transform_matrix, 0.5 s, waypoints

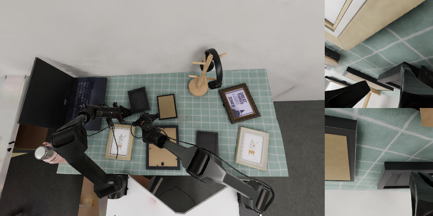R 352 193 45, 58 26 -77, -38 93 2, 0. L 366 293 21, 17 -66 -73, 82 51 -27, 16. Camera 153 8 893, 27 10 -96, 4 -100 -9
right matrix: -0.718 -0.379 0.584 0.352 -0.278 0.925 0.258 0.193 -0.639 0.023 -0.769 0.045; gripper: 0.000
left matrix: -0.553 0.816 0.170 0.366 0.547 0.509 -0.665 0.293 -0.629 -0.274 -0.728 0.021; gripper: 0.016

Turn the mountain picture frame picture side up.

left matrix: -0.539 0.823 0.180 0.436 0.541 0.502 -0.675 0.270 -0.646 -0.267 -0.715 0.066; gripper: 0.076
